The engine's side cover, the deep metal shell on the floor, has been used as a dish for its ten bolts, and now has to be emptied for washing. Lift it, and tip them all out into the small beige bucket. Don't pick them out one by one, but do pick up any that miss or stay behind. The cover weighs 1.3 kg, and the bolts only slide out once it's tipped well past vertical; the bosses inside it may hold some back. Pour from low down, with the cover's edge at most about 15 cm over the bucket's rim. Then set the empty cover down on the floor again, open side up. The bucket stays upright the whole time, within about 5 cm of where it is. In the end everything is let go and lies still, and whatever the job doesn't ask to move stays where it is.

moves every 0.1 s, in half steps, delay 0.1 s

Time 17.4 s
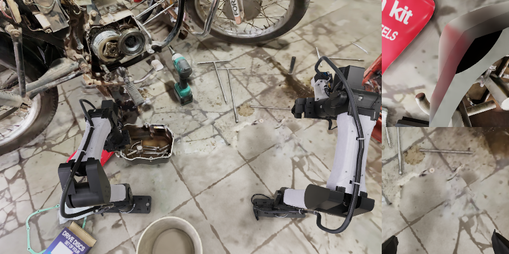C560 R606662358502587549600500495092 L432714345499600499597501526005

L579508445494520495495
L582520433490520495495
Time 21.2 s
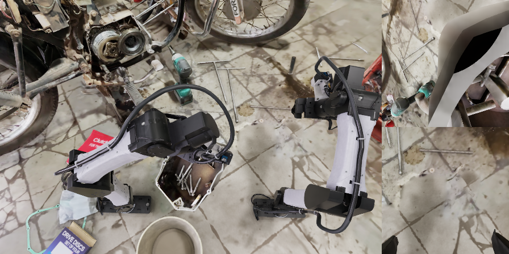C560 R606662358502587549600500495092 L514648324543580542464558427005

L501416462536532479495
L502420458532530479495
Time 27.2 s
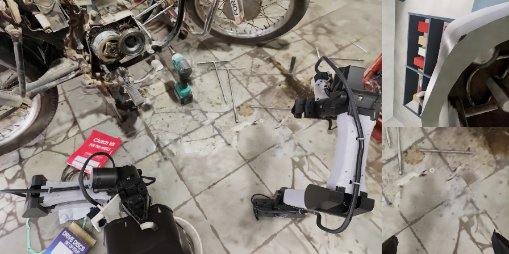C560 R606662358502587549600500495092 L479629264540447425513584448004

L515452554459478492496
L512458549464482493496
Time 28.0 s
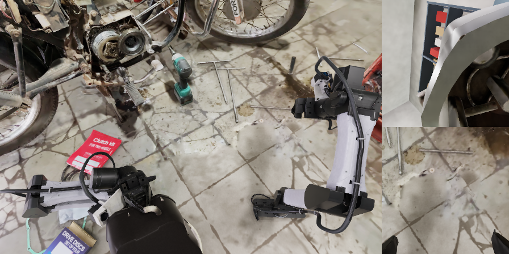C560 R606662358502587549600500495092 L481624270545436438520575437004

L499492508494496497496
L500496504
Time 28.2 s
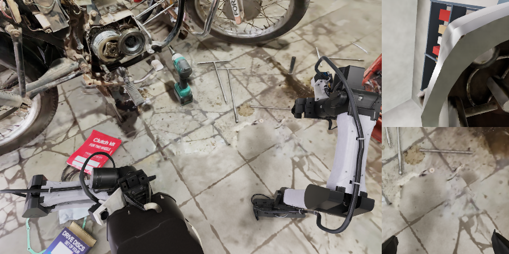C560 R606662358502587549600500495092 L481624271545434440521574436005

L500496504
L500498502
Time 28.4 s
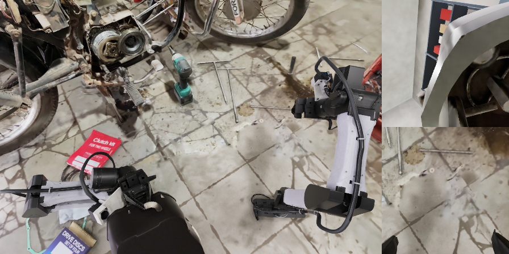C560 R606662358502587549600500495092 L481623271545434440521573435005

hold
L512496503504496504496
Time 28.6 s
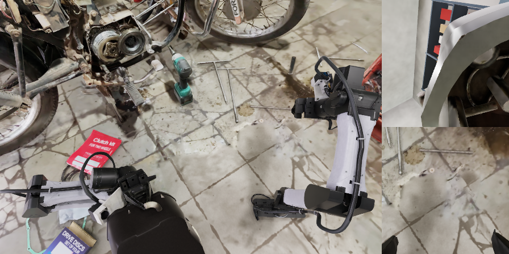C560 R606662358502587549600500495092 L481623271545434440522573435005

L526494506509490509496
L543488508521486516496
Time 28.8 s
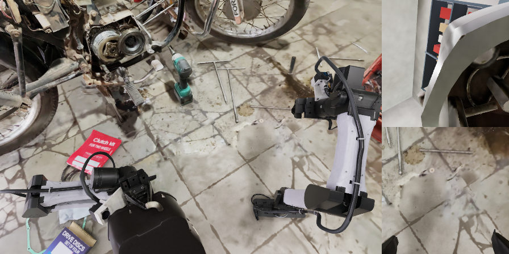C560 R606662358502587549600500495092 L483624271548435441520574435005

L547474508533482515496
L546458506539482512496
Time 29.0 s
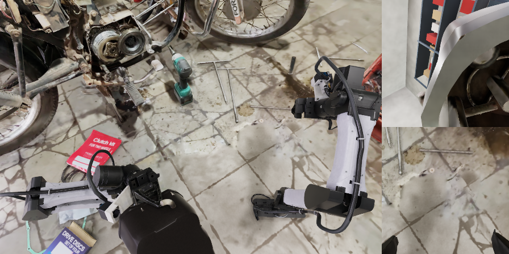C560 R606662358502587549600500495092 L490627274558443442514577438005

L540452504543484508496
L538456503547488508496
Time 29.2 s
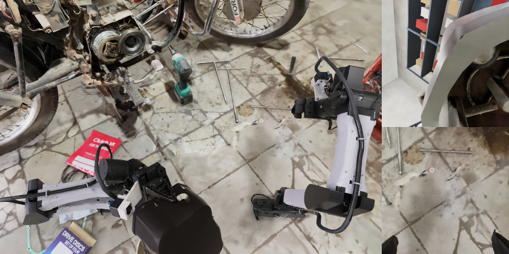C560 R606662358502587549600500495092 L497627277568453443510582444005

L538462505551492511496
L536470507551496511496
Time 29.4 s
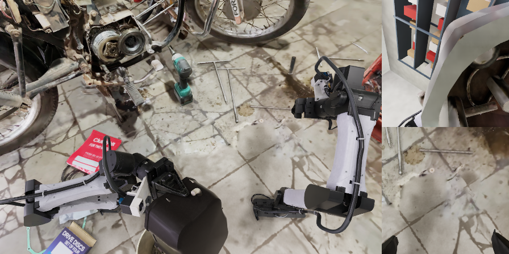C560 R606662358502587549600500495092 L504627280576465445504586450005

L532472505553500509496
L503464486547512496496
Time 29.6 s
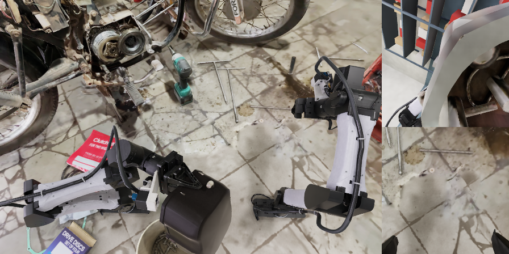C560 R606662358502587549600500495092 L511630285583478449496590456005

L497462484545516496496
L501464484544520502496
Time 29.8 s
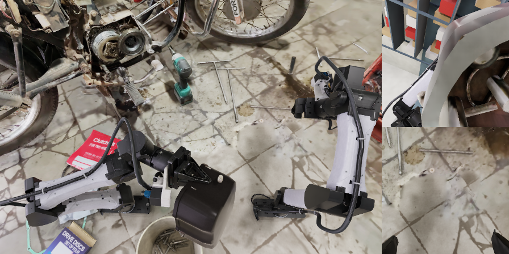C560 R606662358502587549600500495092 L516633289588489453492592463005

L490456473536526497496
L498460476536528497496
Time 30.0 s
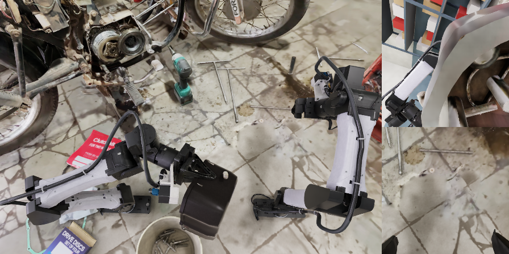C560 R606662358502587549600500495092 L520635292590500456484593468005

L500466478534528503496
L489454463526536496496
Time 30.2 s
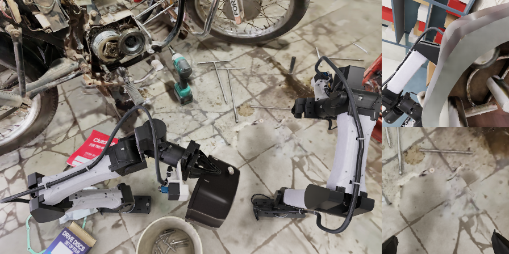C560 R606662358502587549600500495092 L523639296592512462477594473005

L495456463527538494496
L501458466524538500496
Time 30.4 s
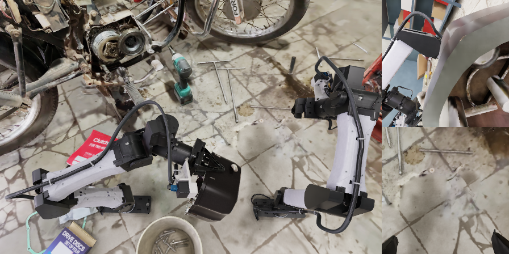C560 R606662358502587549600500495092 L526643299591523466469593479005

L492444451515542493496
L500450452513542493496
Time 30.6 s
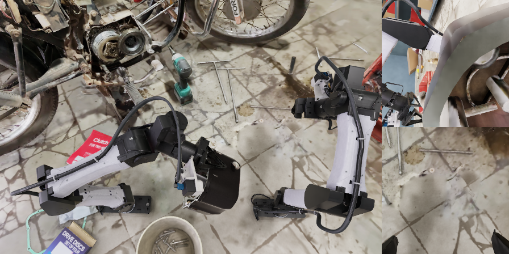C560 R606662358502587549600500495092 L528647302589535471460590484005

L502456450508540499496
L509468449505540507496
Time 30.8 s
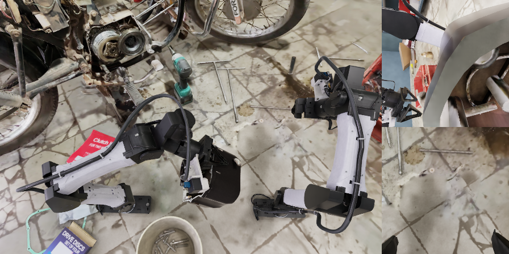C560 R606662358502587549600500495092 L530651306587544476453587489005

L517478445503538508496
L519486441501538510496
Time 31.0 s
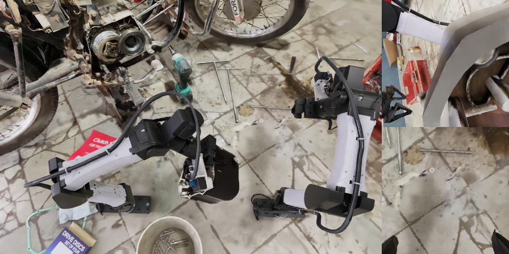C560 R606662358502587549600500495092 L531655308581556481442581493005

L519488439497534512496
L518496433491534513496
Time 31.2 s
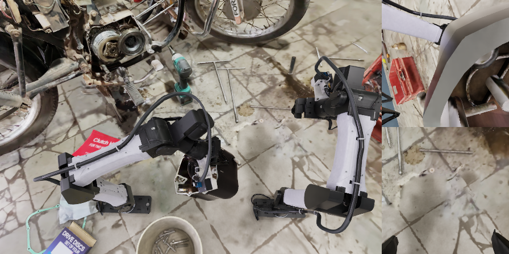C560 R606662358502587549600500495092 L532661310573567485432574497005

L518502429485532515496
L517512425480532516496
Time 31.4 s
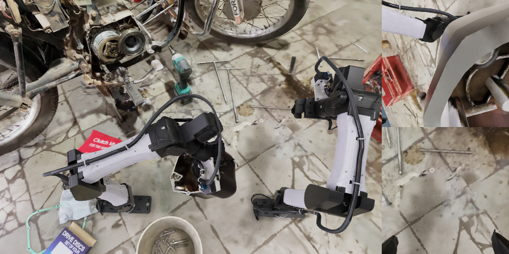C560 R606662358502587549600500495092 L533666311565575490424565501004

L515522423476530520496
L513502423471530507496
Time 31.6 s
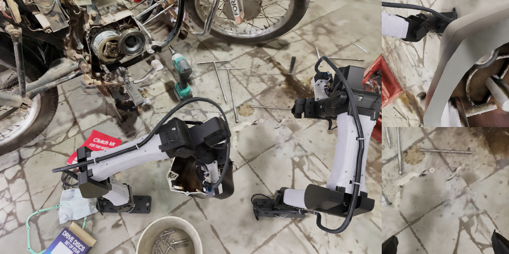C560 R606662358502587549600500495092 L533672311555583492417556503004

L511508425469528509496
L509516424469526513496
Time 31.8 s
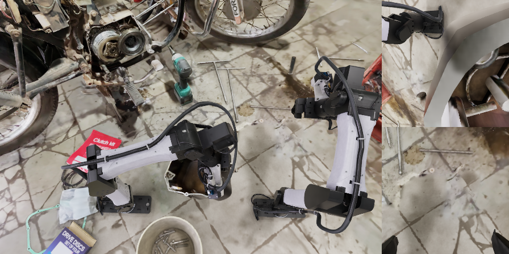C560 R606662358502587549600500495092 L533677311548588494412548504005

L507512422467524509496
L507528424467522515496
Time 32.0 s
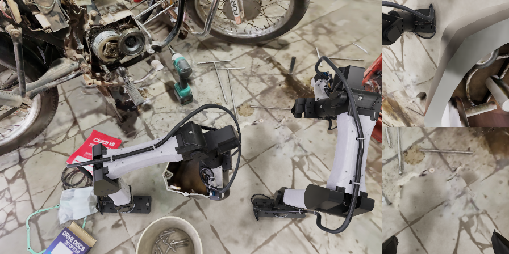C560 R606662358502587549600500495092 L533681310541591495409541505005

L502538428466520519496
L498534428466518519496
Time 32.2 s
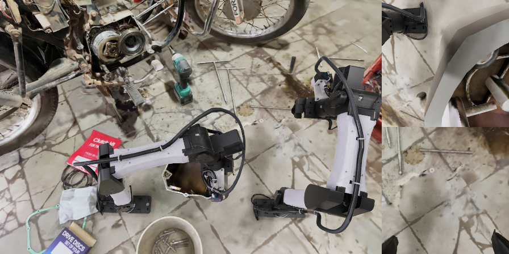C560 R606662358502587549600500495092 L533685310535594497407535506005

L498542432468516521496
L498546436470514521496
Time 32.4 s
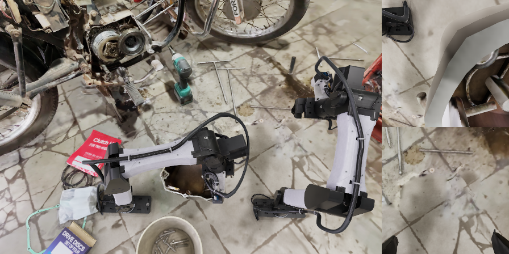C560 R606662358502587549600500495092 L532691310527596498404527507005

L496542435468512521496
L492554437468510523496
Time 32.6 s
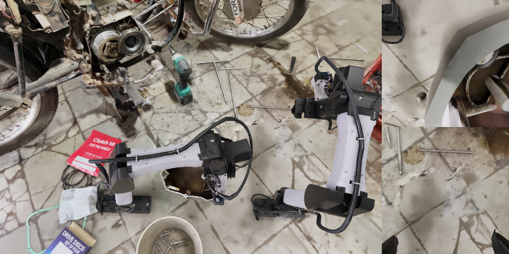C560 R606662358502587549600500495092 L533696311521598500403521508005

L487560439470508525496
L487564439469508527496
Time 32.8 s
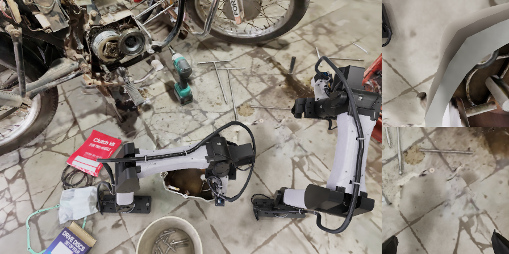C560 R606662358502587549600500495092 L533700311514599502401514509005

L483576438469506529496
L479584438467504529496
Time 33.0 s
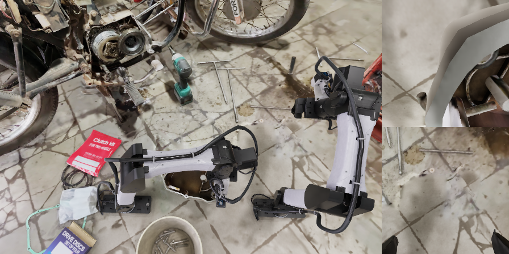C560 R606662358502587549600500495092 L533706311508600504401508510005

L479564438466502521496
L476560436465502515496
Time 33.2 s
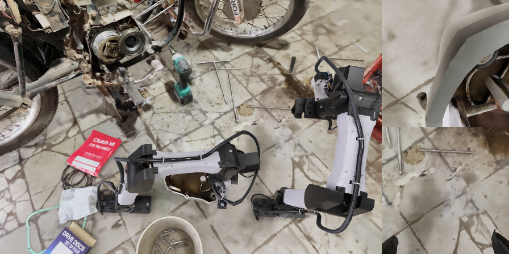C560 R606662358502587549600500495092 L533712312503600506401502510005

L474560433463502513496
L472560431461504513496
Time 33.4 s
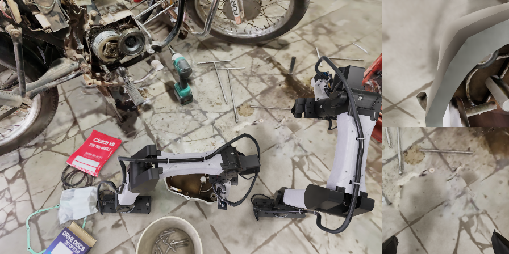C560 R606662358502587549600500495092 L534716312502600507400502509005

L470558429461504513496
L468554429461504513496
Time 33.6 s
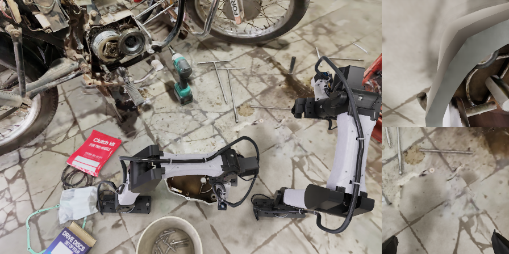C560 R606662358502587549600500495092 L534720312502600507400502509005

L468550431461504513496
L470550431459502512496
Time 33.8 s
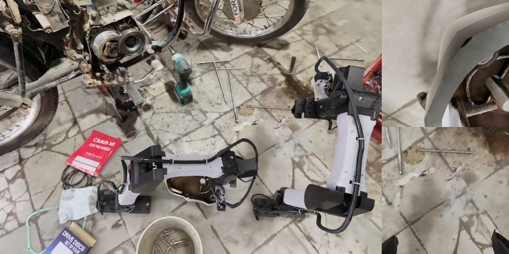C560 R606662358502587549600500495092 L533722312501600508400500509004

L474552429459502510496
L478546430457502510534
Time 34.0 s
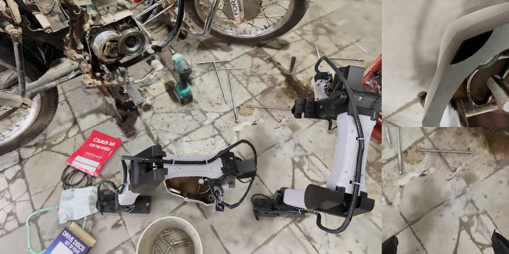C560 R606662358502587549600500495092 L532724312500600509400499509005

L476542428457502510534
L473538425455502512522
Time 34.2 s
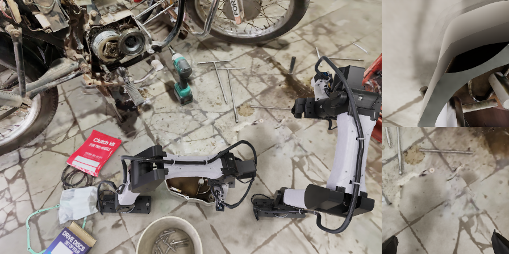C560 R606662358502587549600500495092 L533724313501599510400500509026

L473538421453502512500
L471538421453504512500
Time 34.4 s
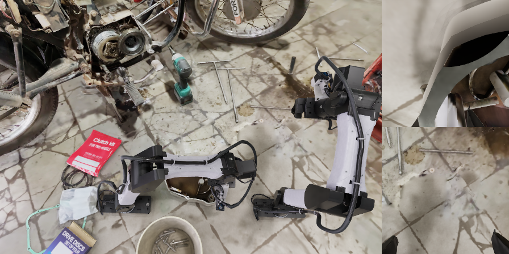C560 R606662358502587549600500495092 L533724314501599511400500509037

L471538421453504512500
L479508422453502510500
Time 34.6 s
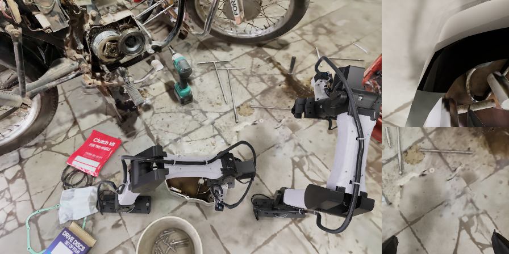C560 R606662358502587549600500495092 L531726313499599511400498509037

L489474425455502506500
L502426432458502500500
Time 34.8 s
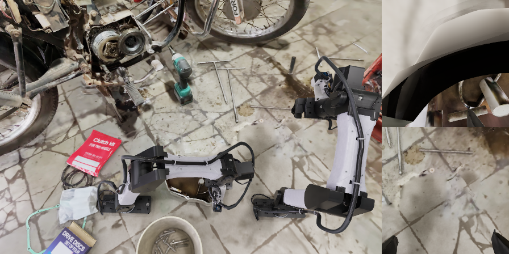C560 R606662358502587549600500495092 L529726312495600508401495510037

L515384439461500492500
L526368454471500485525
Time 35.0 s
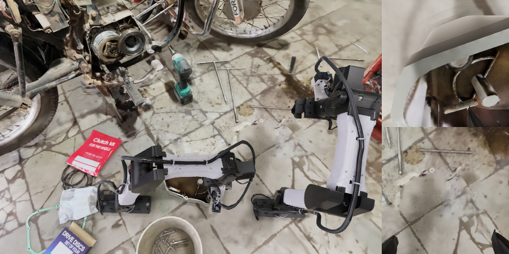C560 R606662358502587549600500495092 L527721311492599506401491510038

L533368467480498478525
L535382473484498476529
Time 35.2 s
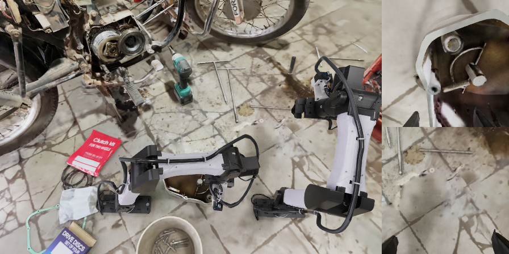C560 R606662358502587549600500495092 L528711311492599507401491510056

L528396474484498478518
L521434468480500482509
